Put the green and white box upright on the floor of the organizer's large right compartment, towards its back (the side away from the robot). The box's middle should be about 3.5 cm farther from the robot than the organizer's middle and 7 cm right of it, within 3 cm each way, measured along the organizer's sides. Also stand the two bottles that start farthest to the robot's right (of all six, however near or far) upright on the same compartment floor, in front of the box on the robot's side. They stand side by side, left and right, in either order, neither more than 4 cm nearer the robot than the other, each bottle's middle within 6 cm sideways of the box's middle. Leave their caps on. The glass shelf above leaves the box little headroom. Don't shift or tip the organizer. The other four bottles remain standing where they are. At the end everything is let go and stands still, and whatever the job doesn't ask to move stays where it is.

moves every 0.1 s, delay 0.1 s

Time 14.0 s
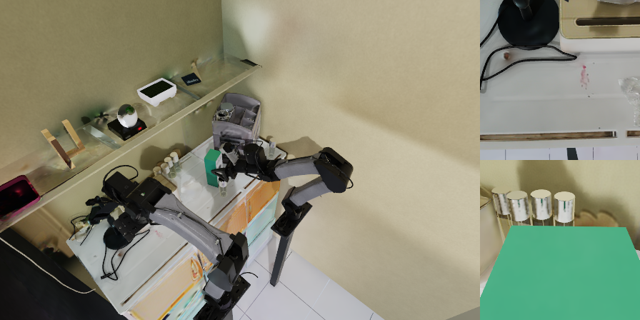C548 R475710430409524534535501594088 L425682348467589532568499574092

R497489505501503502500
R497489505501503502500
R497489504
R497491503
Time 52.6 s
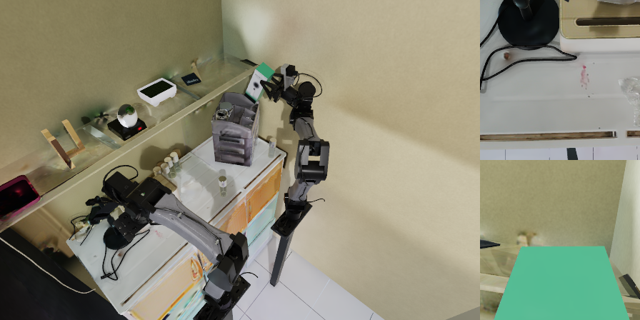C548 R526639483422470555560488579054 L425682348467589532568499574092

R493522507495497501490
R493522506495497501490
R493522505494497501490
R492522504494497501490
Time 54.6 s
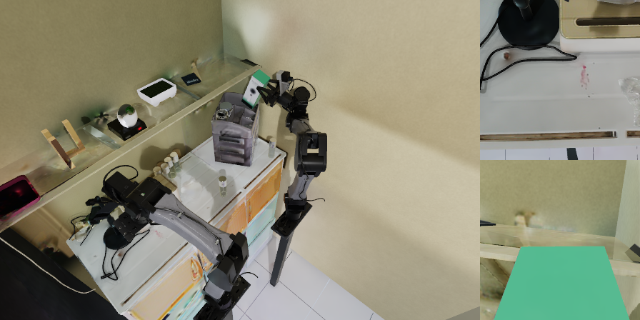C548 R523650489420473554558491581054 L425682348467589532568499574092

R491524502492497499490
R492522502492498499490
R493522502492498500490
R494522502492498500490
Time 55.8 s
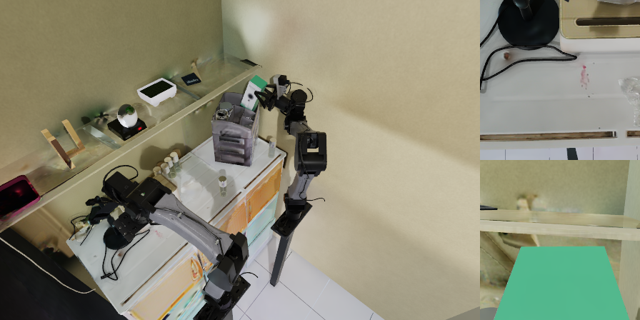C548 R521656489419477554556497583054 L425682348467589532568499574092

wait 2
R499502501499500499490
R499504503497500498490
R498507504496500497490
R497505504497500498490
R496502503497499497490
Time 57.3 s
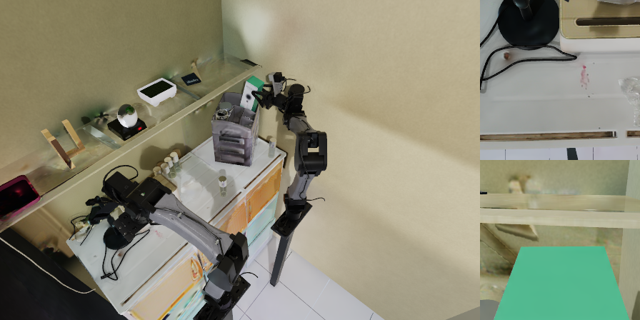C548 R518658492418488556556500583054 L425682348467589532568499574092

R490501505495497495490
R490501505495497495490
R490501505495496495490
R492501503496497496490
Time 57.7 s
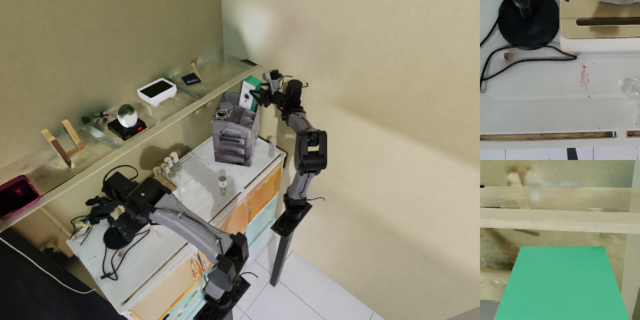C548 R515658494417494555555501583054 L425682348467589532568499574092

R492501503496497496490
R491501503496497496490
R490501503496496497490
R489501503496496497490
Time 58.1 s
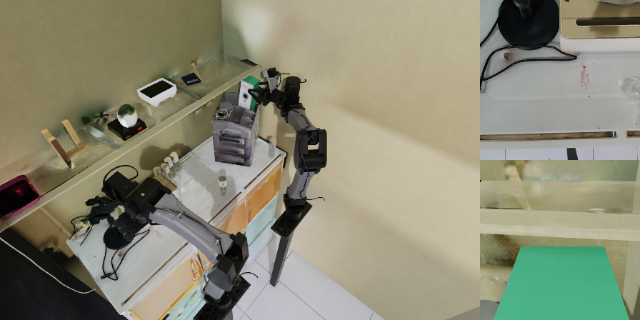C548 R514658495416497555555501584054 L425682348467589532568499574092

R489501503497496497490
R488500503497496497490
R489500502497496497490
R489500501497497498490
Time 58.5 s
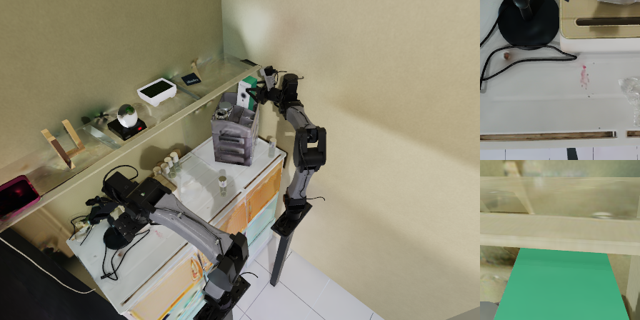C548 R511658497416500554554502584054 L425682348467589532568499574092

R500500500500500500490
R500500500
hold
hold
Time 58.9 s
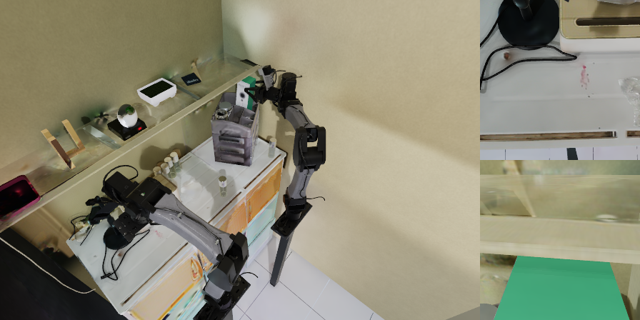C548 R510658497416502554554502584054 L425682348467589532568499574092

hold
hold
hold
hold
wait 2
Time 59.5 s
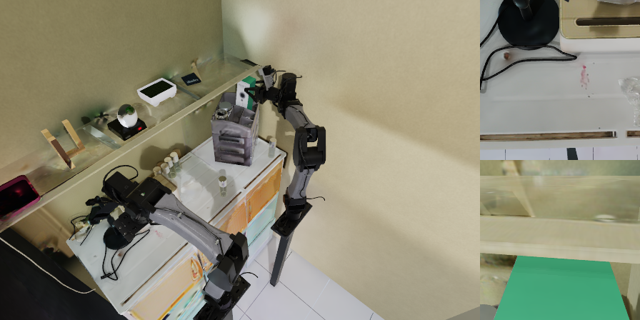C548 R510658497416501554554502584054 L425682348467589532568499574092

hold
R499497499
R499494499
R494493501499499499490
R490493502499498498490
R484493504498498497490
R480493504498497497490
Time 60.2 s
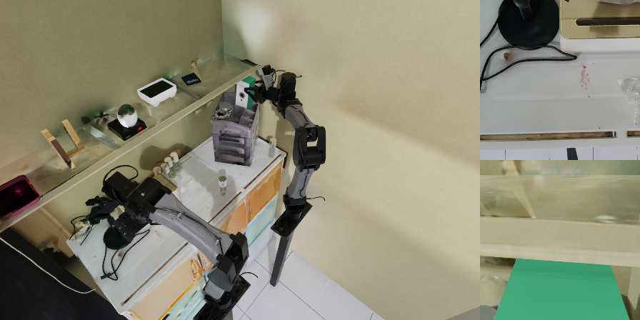C548 R509658498416502553553502584054 L425682348467589532568499574092

R484493503499498498490
R486493502499499498490
R488494503499499498490
R487494503
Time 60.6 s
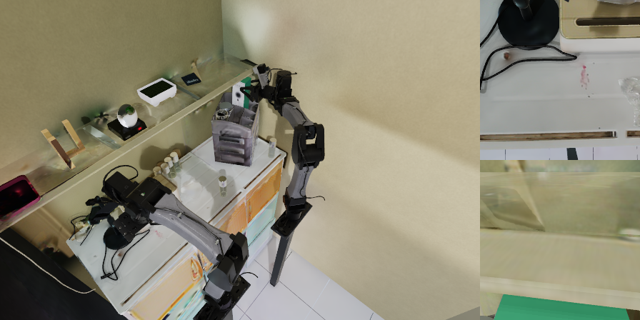C548 R505658499415504552552503585054 L425682348467589532568499574092

R490494502
R490495501500499498490
R489496502
R489496501
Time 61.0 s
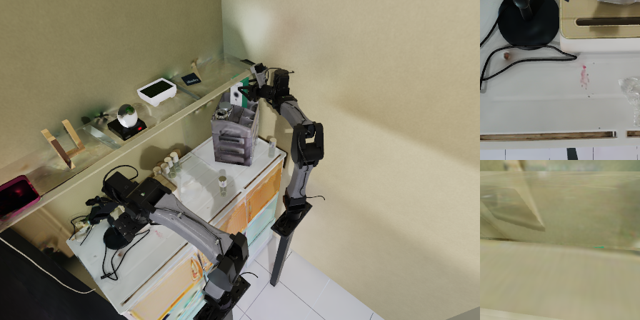C548 R503658500415505552552502585054 L425682348467589532568499574092

R491498501499498499490
R493500501
R494500501
R494500501
R494500501
R494500501
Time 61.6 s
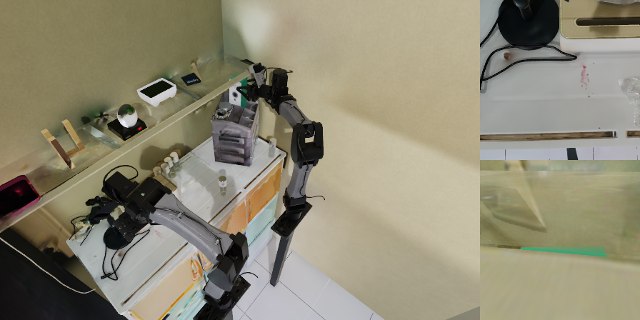C548 R501658500414506551552502586054 L425682348467589532568499574092

R495500500
R497500499
R498500499
hold
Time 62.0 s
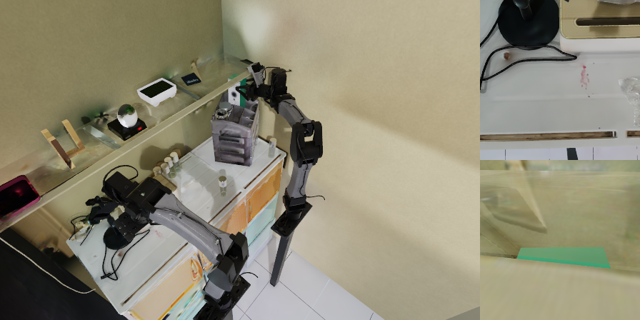C548 R500658500414506551551502586054 L425682348467589532568499574092

hold
hold
hold
R500497499
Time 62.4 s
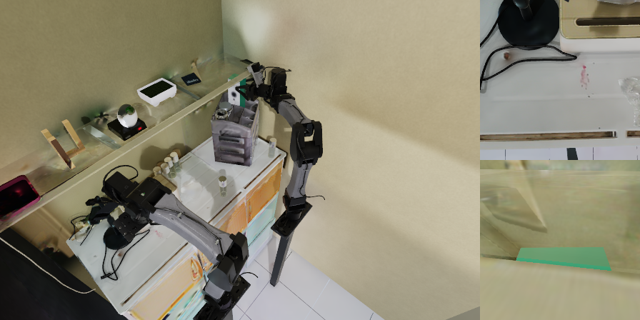C548 R500658500414507551551502586054 L425682348467589532568499574092

R500494499
R499493498501500502490
R499492498503501504490
R500493498505501506490
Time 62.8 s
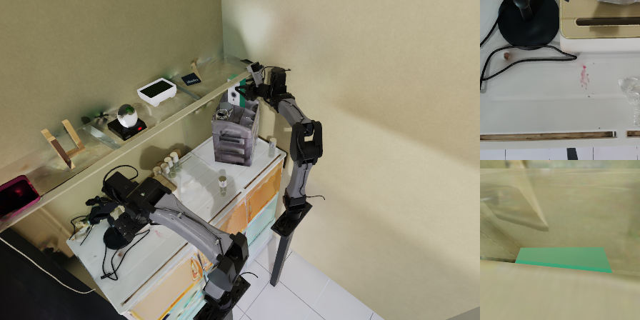C548 R500658500414508550551503586054 L425682348467589532568499574092

R501494498506501507490
R502496498506501507490
R502499497505501506490
R502499496504501504490
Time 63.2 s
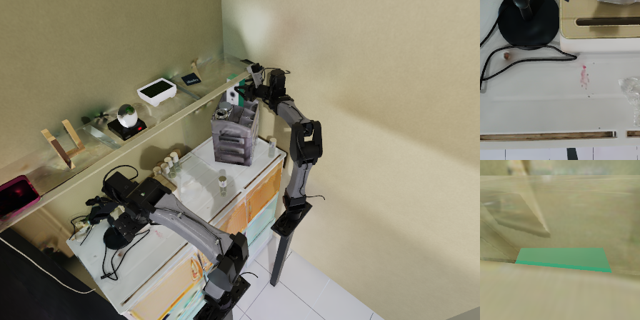C548 R499658500414502550550503586054 L425682348467589532568499574092

R502499496503501503490
R502499496502501502490
R502499496
R502499495
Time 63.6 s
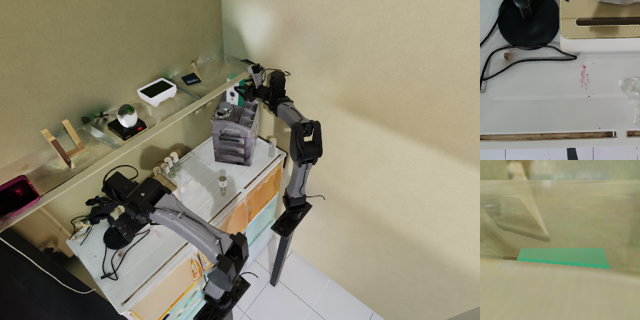C548 R499658501414500550550503586054 L425682348467589532568499574092

R502499496
R502499496
R502500497
R501500498
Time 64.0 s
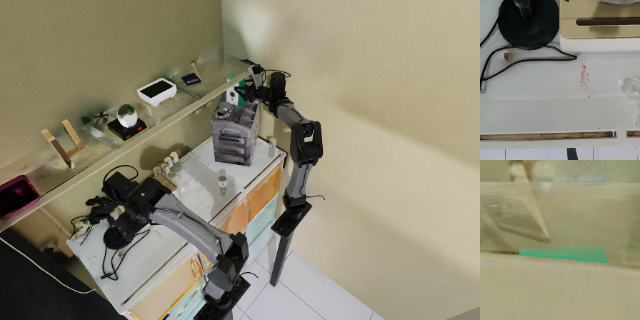C548 R499658500414498551551502586054 L425682348467589532568499574092

hold
hold
hold
R501500499500500500525
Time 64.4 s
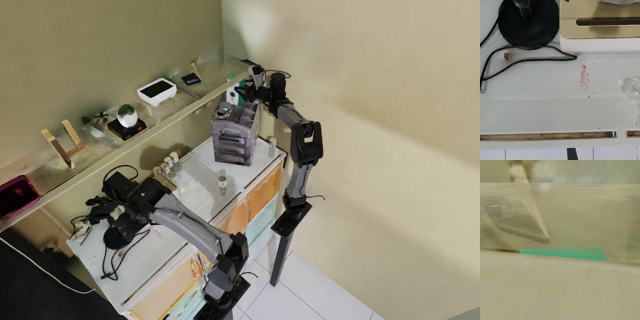C548 R499658500414498551551502586054 L425682348467589532568499574092

R501500499500500500525
R500500499500500499522
R501496499
R501495499
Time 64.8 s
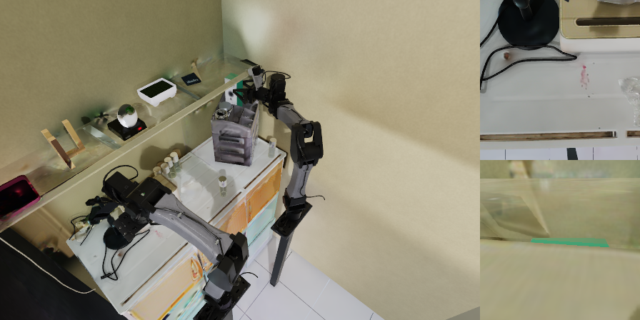C548 R499659500414499551551503586078 L425682348467589532568499574092

R501494500
R508494494
R515494489
R523498483501504499500
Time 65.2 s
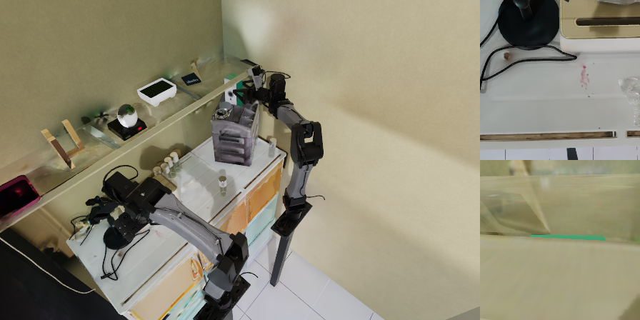C548 R499659499414499551551503586078 L425682348467589532568499574092

R528505481499507498500
R529515477497510497500
R529521475496513496500
R525522482495513496500
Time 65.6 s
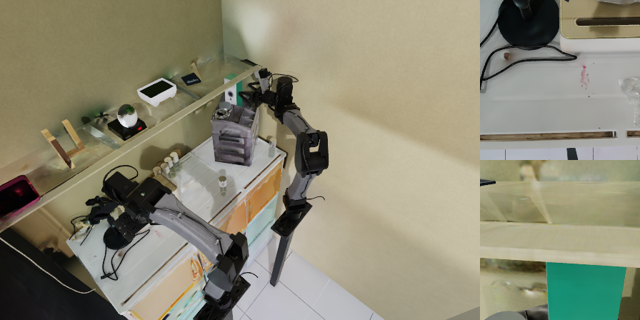C548 R507659488418500557557502582078 L425682348467589532568499574092

R529524486495516495500
R532527489495518495500
R535533488494518494500
R536534487494519494500
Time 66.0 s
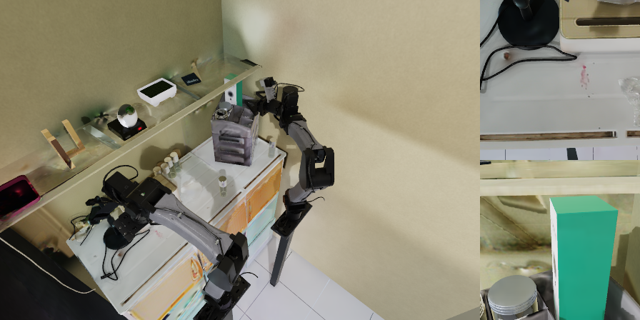C548 R514662481425504566566503575078 L425682348467589532568499574092

R537534488494520494500
R534535490494519495500
R535537492493519495500
R535539492493520495500
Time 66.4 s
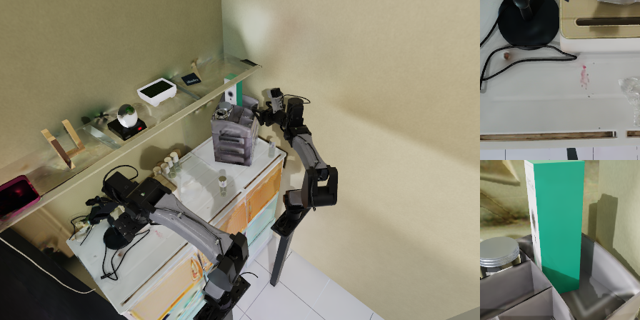C548 R524670473439509579579502561078 L425682348467589532568499574092

R534539493493519495500
R532540492493519495500
R532542492492519495500
R531544492492520495500
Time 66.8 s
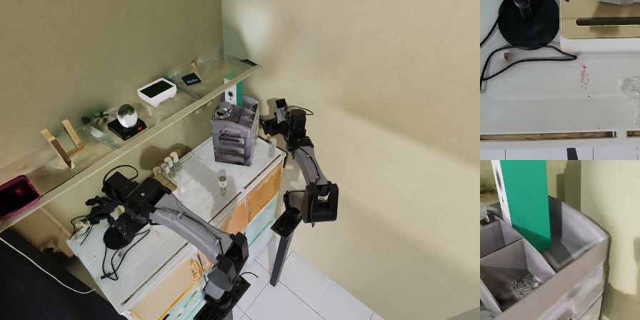C548 R531679469452515586587502549078 L425682348467589532568499574092

R530546492492519495500
R529548492492519496500
R527549491492519496500
R520536495493514497500
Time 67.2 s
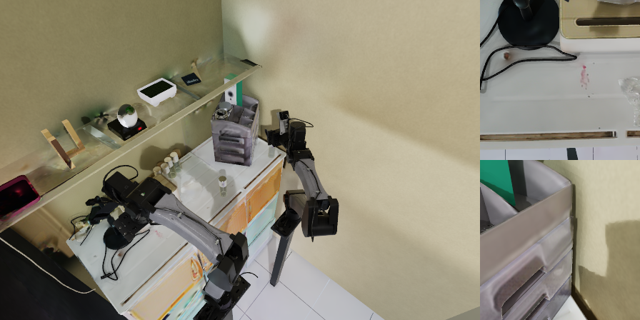C548 R539692464468522592594501533078 L425682348467589532568499574092

R515532496495511499500
R512529498497510500500
R509534497497509500500
R507524499498507500500
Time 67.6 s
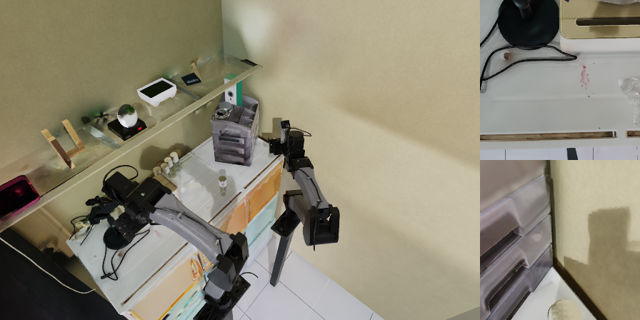C548 R543702461477528593597500524078 L425682348467589532568499574092

R506514502500506501500
R505510504501504501500
R503512505
R502510505501502501500
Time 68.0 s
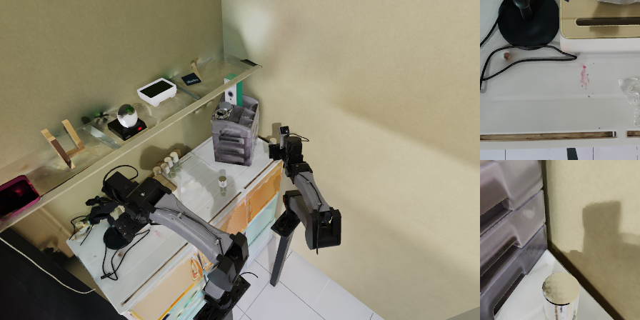C548 R543709460481531593598500520078 L425682348467589532568499574092

R501505506502502501500
R501502506503502501500
R501504506502502501500
R501506506
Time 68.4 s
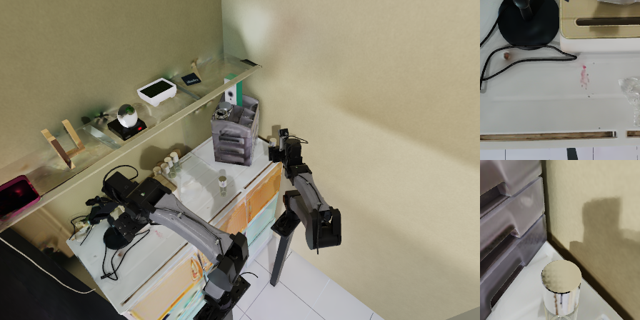C548 R543712460481532593598500520078 L425682348467589532568499574092

R501504506
R501501506
R501499506
R501499506
